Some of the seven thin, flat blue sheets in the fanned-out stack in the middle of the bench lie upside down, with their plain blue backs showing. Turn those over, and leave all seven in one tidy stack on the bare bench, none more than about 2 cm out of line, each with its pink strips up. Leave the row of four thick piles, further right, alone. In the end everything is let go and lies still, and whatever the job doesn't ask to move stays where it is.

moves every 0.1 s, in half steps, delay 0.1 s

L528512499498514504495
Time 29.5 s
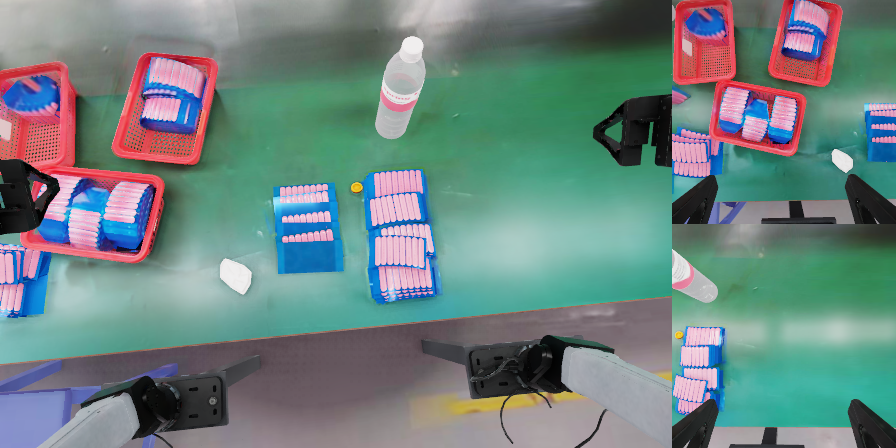C576 R587600309495588548600500510095 L410599290496588547600500509095

L555526496493528509495
L555526496493530509491
L555524492497530512491
L557524492499532514491
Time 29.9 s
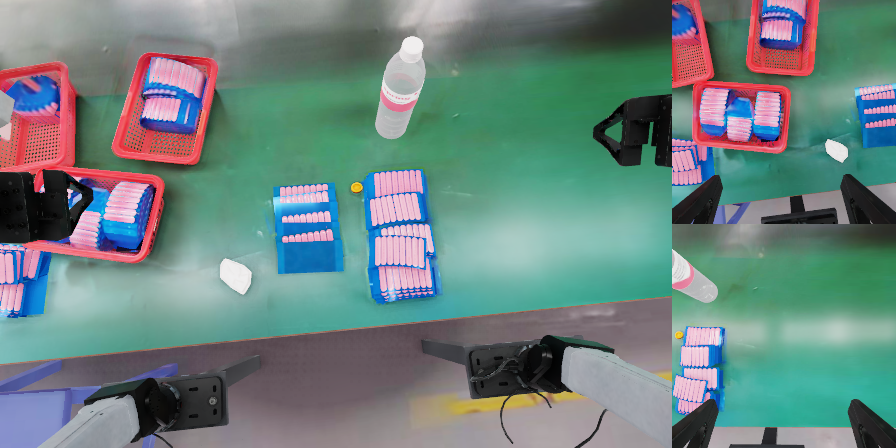C576 R587600309495588548600500510095 L419604290501590543600502494084

L557526492499530514491
L561530494499532514491
L557534498499530514495
L559536496499532514500
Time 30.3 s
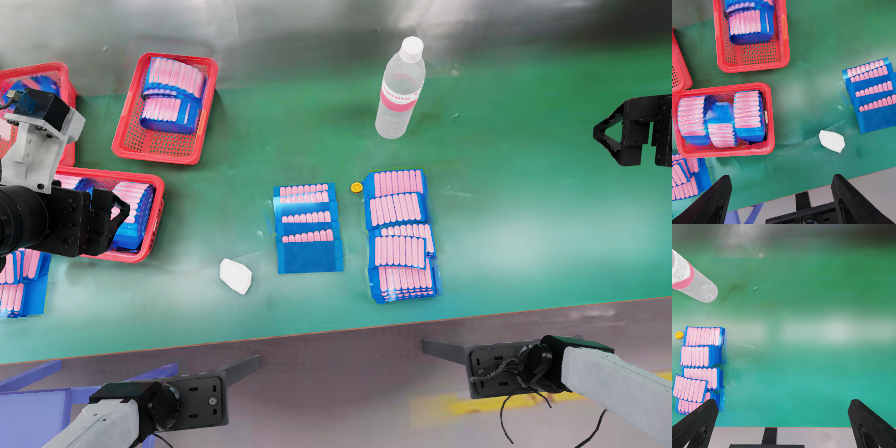C576 R587600309495588548600500510095 L431610288503592539597507476073

L561538498499532514500
L561540498499530514500
L562542499499530514500
L561546498499530514500
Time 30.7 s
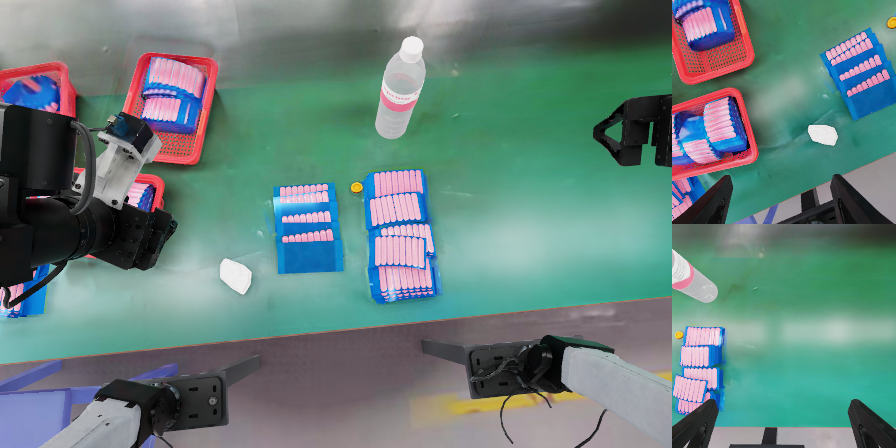C576 R587600309495588548600500510095 L442618287505594534590511457073

L560550502499530512500
L562554505497530514500
L542536506499520510500
L542538506499522510500
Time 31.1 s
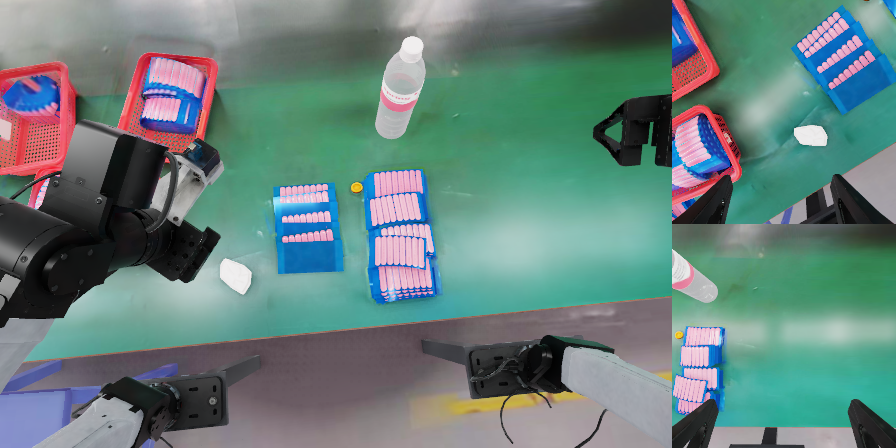C576 R587600309495588548600500510095 L453627286506595530581514442073

L544542505499524510500
L554556502497530512500
L562562501495534514500
L560564500495534514500
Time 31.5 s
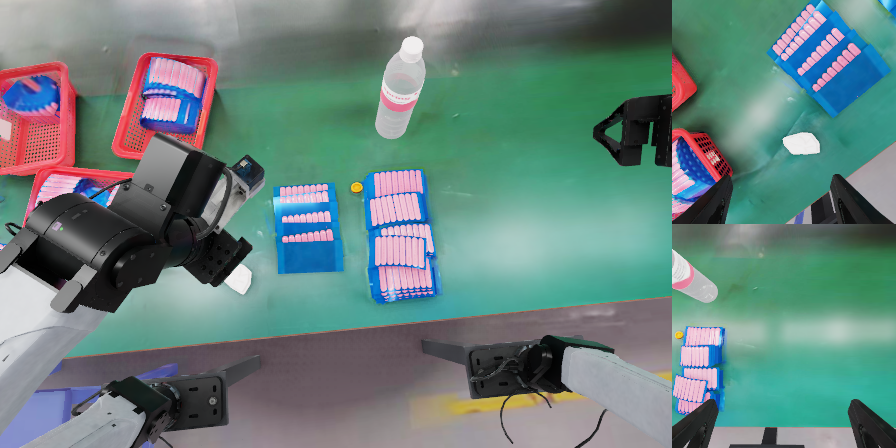C576 R587600309495588548600500510095 L460633285505596527573515433073

L558558504497534512500
L556560502497536512500
L554562502495538512500
L548558501495536512500
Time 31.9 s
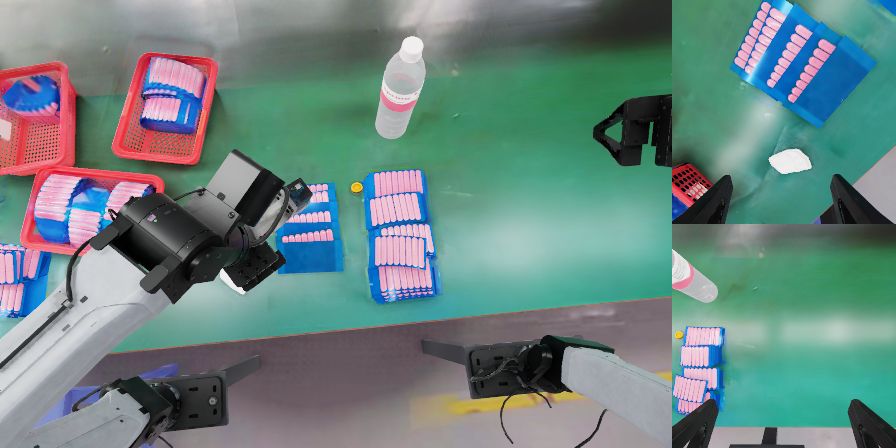C576 R587600309495588548600500510095 L471644285505597522557516419073

L546562501495538514500
L544564499495540514500
L536556498495536512500
L528552497495536512500
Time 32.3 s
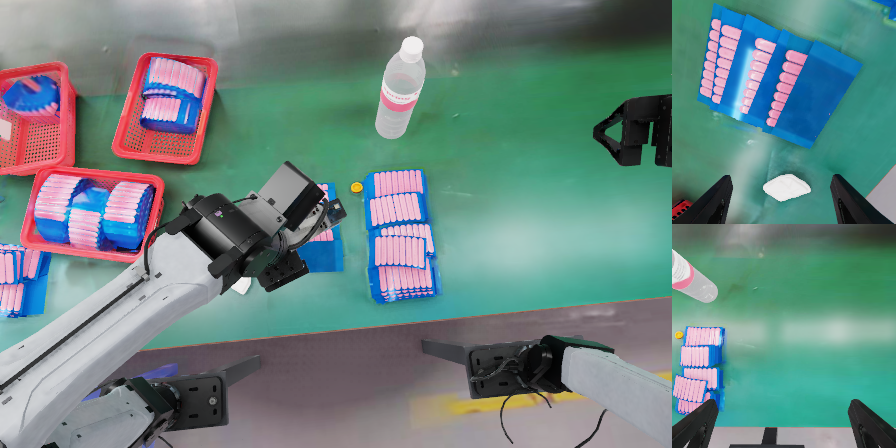C576 R587600309495588548600500510095 L479654284503598517540515410073

L522546498495534512500
L521544496493534511500
L515538496493528509500
L510530497495526508500
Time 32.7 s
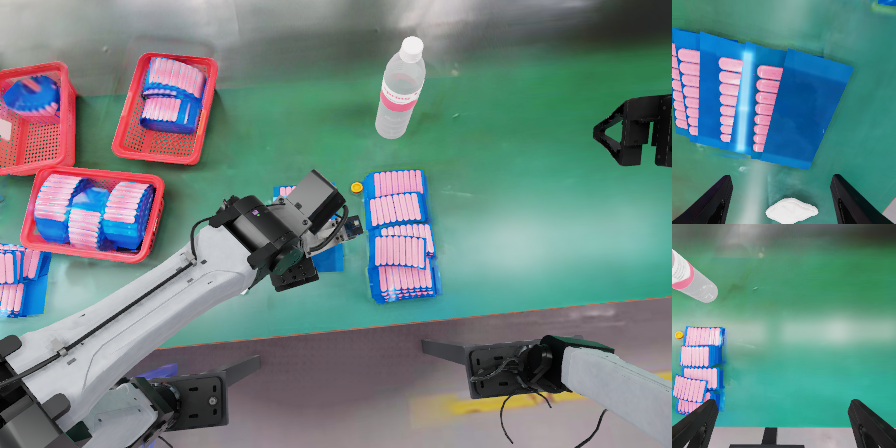C576 R587600309495588548600500510095 L482662284500599514526514404073

L508522499495524506500
L506520497495522508500
L503522494493522507500
L503520494493520507500
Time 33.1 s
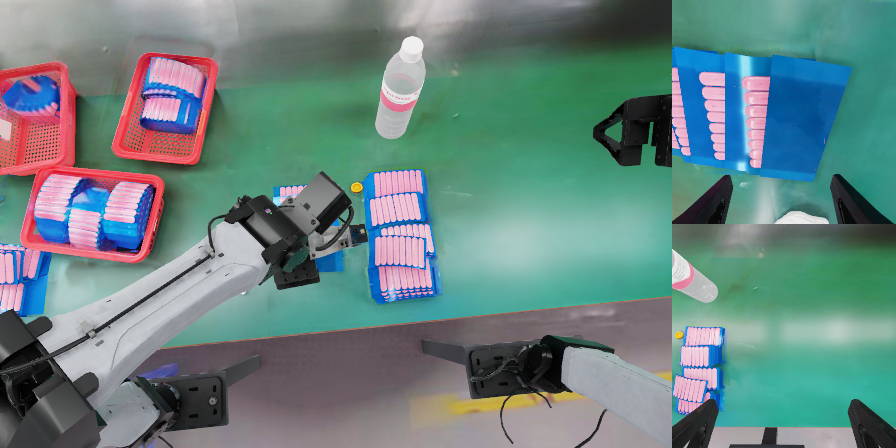C576 R587600309495588548600500510095 L483664285499599513517513402073

L504518496495520508500
L505518494495518506500
L505512494495514506500
L502504496498510504500
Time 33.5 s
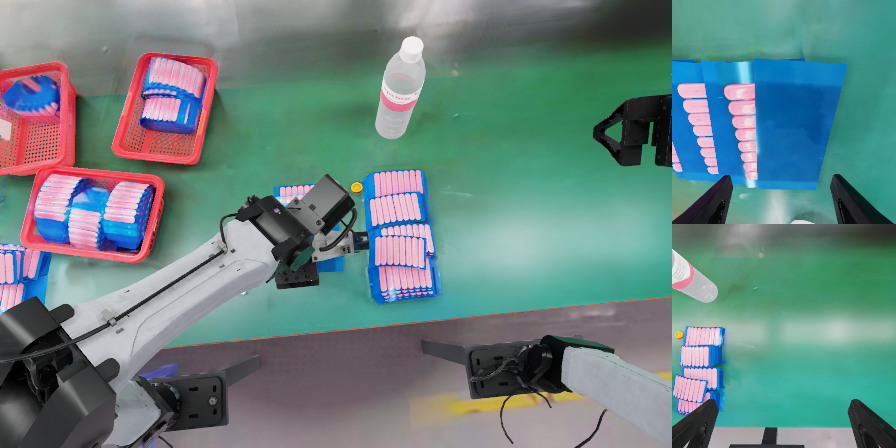C576 R587600309495588548600500510095 L484667285498599512509512401073

L500502496498506504500
L500500496
L498500496
L498500496
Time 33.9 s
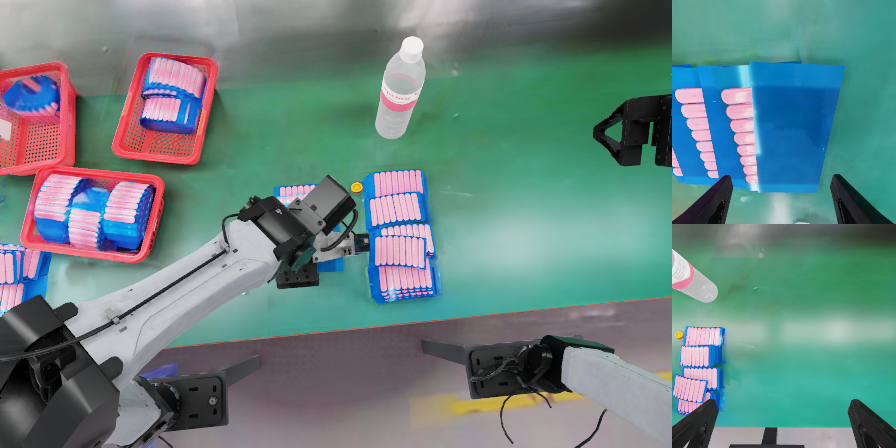C576 R587600309495588548600500510095 L484668284498599512507512401073

L500500496
L500500496
L498500496
L498500496
L498500496
L498500496
L498500496
L500500496
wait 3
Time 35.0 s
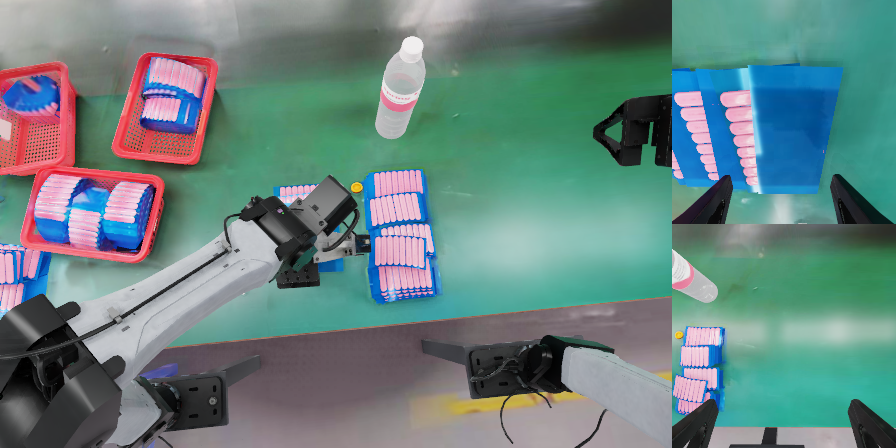C576 R587600309495588548600500510095 L484668284498599512506512401073

hold
L503512494496504500500
L505528492496506500500
L505534494496506500500
